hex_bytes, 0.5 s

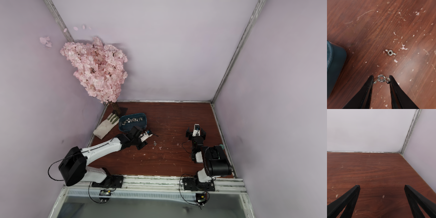R 245 820 456, 16 22 96, 99 -7 -15, 93. L -153 840 363, 39 86 34, 55 8 -83, 34. Camera 930, -1 77 63, 100 1 0

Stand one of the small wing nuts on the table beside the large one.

800800800800800800019777A4B9936A86E39A7FFF
